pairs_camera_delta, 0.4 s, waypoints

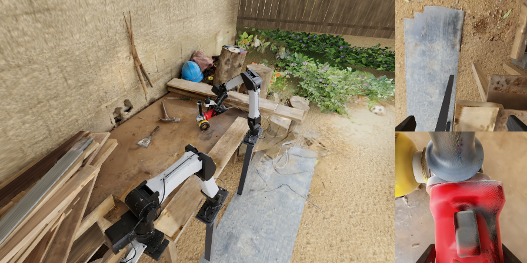R 98 -138 1526, -53 78 33, -45 -59 66, 62. L -168 396 656, -6 84 54, -90 -27 33, 91. Camera 929, 0 -77 -63

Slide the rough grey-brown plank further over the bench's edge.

R: position x=+18 y=+22 z=-2 rotation rx=-6.3 ry=+2.4 rz=-2.3 grip=-40 | L: grip=+1
